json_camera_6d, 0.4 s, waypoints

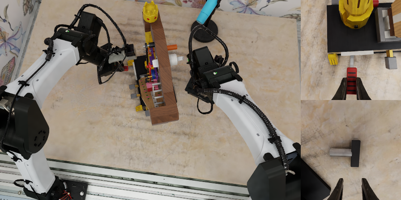R 177 -33 733, 11 4 99, 88 45 -12, 29. L -107 -119 748, 52 17 83, 12 95 -27, 15. Camera 764, -1 -25 -97
{"right": {"position": [0.177, -0.033, 0.733], "rotation": [0.455, -0.890, -0.018, 0.883, 0.454, -0.118], "gripper": 0.029}, "left": {"position": [-0.107, -0.119, 0.748], "rotation": [0.843, -0.245, -0.479, 0.122, 0.954, -0.274], "gripper": 0.015}}

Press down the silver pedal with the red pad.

{"right": {"position": [0.177, -0.034, 0.732], "rotation": [0.462, -0.887, -0.012, 0.880, 0.459, -0.123], "gripper": 0.029}, "left": {"position": [-0.111, -0.117, 0.756], "rotation": [0.815, -0.250, -0.523, 0.122, 0.956, -0.268], "gripper": 0.000}}
